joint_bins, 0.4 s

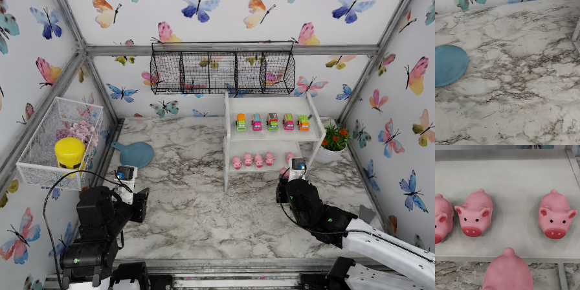R joints 47 57 35 -10 39 22, 282 -164 205, 91 3 -41, 2 -100 -2, 26. L joints 3 28 47 -49 13 9, 204 284 268, 86 -16 -49, -20 -98 -4, 39. Camera -126 68 872, 63 -1 -77, -1 -100 1

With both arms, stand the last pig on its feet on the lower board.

129 128 126 131 131 126 60 127 129 129 127 125 125 111
